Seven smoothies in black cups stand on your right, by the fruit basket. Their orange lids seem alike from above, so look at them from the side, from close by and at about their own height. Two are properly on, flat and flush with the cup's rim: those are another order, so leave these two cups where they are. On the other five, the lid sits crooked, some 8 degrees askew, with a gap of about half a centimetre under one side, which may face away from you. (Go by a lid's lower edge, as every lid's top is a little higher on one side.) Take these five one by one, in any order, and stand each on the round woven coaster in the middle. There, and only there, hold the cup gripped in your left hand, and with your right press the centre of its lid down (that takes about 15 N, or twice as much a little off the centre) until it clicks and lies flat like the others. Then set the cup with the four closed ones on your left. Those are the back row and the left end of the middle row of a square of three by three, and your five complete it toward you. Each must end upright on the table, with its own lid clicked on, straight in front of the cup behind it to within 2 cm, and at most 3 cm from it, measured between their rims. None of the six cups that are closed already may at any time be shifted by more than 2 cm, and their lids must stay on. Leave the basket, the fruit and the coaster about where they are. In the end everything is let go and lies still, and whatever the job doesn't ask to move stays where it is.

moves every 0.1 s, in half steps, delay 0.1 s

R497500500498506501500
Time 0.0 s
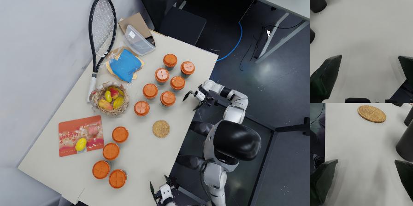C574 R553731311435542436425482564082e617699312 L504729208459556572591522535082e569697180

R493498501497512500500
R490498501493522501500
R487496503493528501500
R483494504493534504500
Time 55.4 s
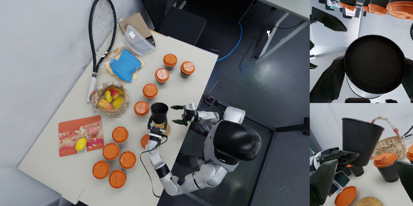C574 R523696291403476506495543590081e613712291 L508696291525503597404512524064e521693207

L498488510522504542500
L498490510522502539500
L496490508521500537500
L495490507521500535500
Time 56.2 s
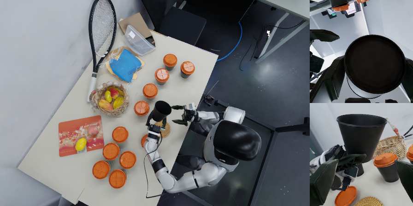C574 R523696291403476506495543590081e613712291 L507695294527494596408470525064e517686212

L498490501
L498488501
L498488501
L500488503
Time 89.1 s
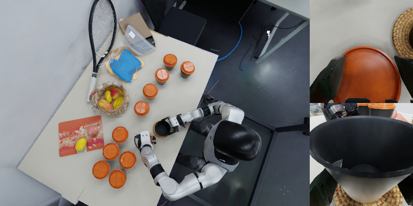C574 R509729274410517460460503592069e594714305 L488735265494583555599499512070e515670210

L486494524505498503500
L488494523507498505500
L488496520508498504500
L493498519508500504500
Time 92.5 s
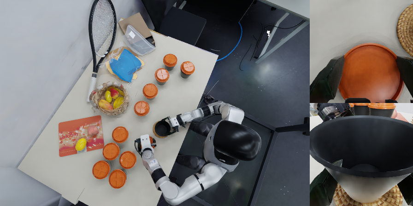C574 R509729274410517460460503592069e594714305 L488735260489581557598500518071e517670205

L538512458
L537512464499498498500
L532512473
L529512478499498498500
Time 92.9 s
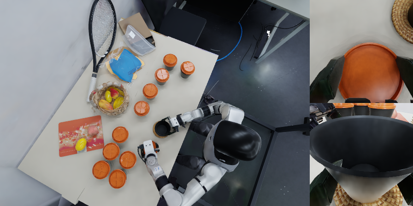C574 R509729274410517460460503592069e594714305 L492735253487581558598501522071e521668198

L526512481
L526512481
L524512482
L520512486
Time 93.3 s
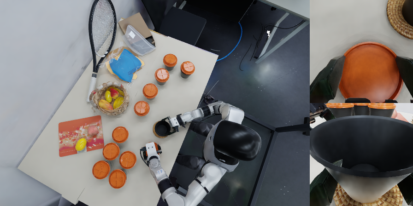C574 R509729274410517460460503592069e594714305 L495735251485580558597501523071e523668195

L520514486496500498500
L521514485
L523514484
L518514487
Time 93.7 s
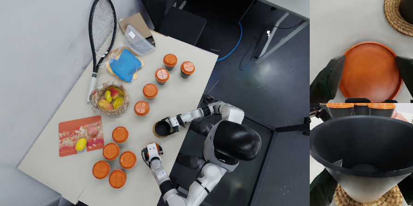C574 R509729274410517460460503592069e594714305 L497734250484580558597502524071e524667194

L515514490
L512514493
L512514493
L511514491
L511514491
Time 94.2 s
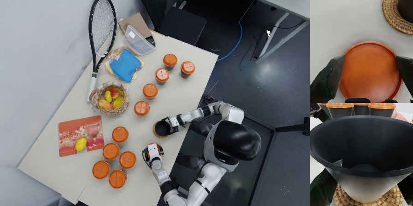C574 R509729274410517460460503592069e594714305 L497734249484580558597502524071e525667193

L511512491
L509512492496500495500
L509512492496500495500
L505494496
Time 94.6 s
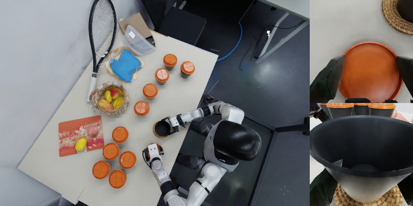C574 R509729274410517460460503592069e594714305 L497735250484579559597502524071e525667193

L500480497
L498480501492496494500
L491482511492490496500
L485484523487486497500
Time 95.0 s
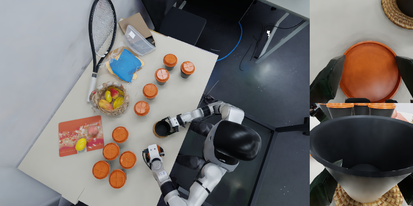C574 R509729274410517460460503592069e594714305 L498734248486583553597500524071e525666194

L484486524483484496500
L481488524478480492500
L477490522475476492500
L477494522478478492500
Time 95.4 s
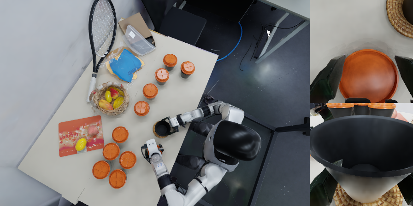C574 R509729274410517460460503592068e594714305 L497734251486590541595500532071e521665200

L479498518482480494500
L480494514492484496500
L483494514497490500500
L484496516501492502500
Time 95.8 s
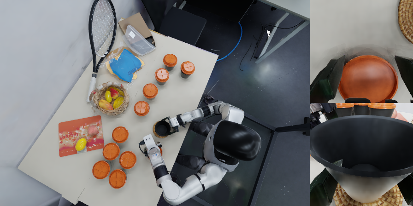C574 R509729274410517460460503592068e594714305 L496736252488595528592500540071e517666207

L488498517e495518507
L490500513e498520501
L486496514504498505500
L479490515504500507500
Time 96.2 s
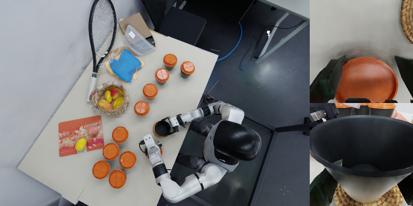C574 R509729274410517460460503592068e594714305 L496738252490596526590498543071e516668208

L485492513505500506500
L487490513505500506500
L489490512507498505500
L489490512504498505500
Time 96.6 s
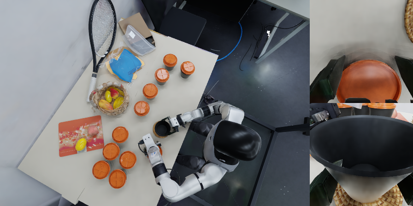C574 R509729274410517460460503592068e594714305 L495738252489596526590499543071e516668209

L490490513505500503500
L492492509
L495492509
L494494505
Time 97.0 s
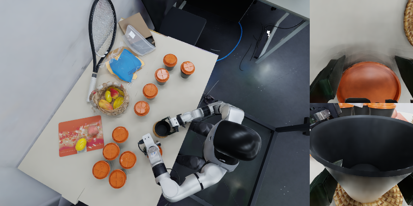C574 R509729274410517460460503592068e594714305 L495738253488596527590499543071e516668209

L495496504
L497498503
hold
hold
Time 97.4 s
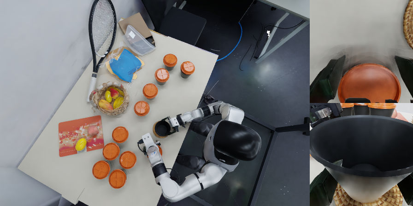C574 R509729274410517460460503592068e594714305 L494737254487595528590500543071e516668209

hold
L506500495
L509500489
L519500482
L525500477
L534502475
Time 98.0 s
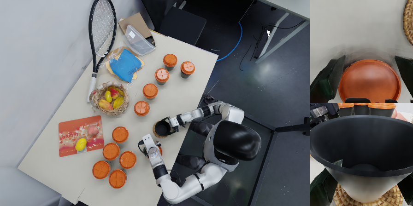C574 R509729274410517460460503592068e594714305 L495736252486595528590501543071e517668207

L541504474
L544504474e517510465
L545506473e519510463
L543502477
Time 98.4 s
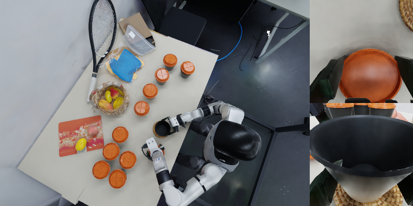C574 R509729274410517460460503592068e594714305 L500737247486595528590501543071e519668201

L539498478
L542502478
L542504478
L536506483
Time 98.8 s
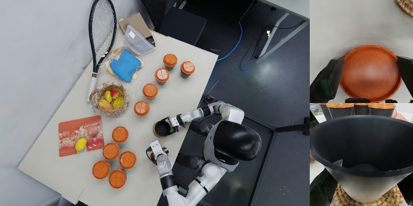C574 R509729274410517460460503592068e594714305 L505736244485595528590502543071e523668196

L531506484
L530508486
L530508483
L528508484
